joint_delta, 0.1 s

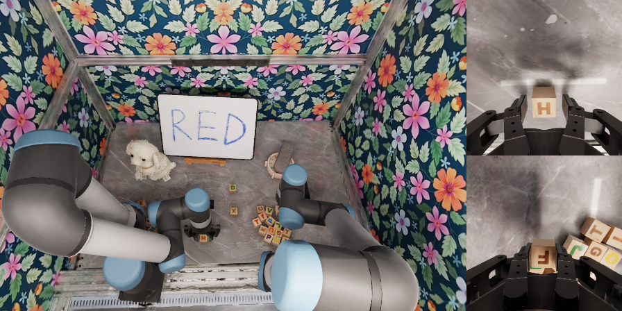R joints -187 -101 151 -140 -90 79, 282 -202 71, 0 0 -100, -100 -9 0, 28. L joints -254 -95 157 -150 -98 -78, 162 100 29, -14 -1 -99, 7 -100 0, 46. Camera -152 -16 1115, 55 1 -84, 5 -100 2

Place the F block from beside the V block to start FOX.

R500485495519500497472 L500500500500500500501
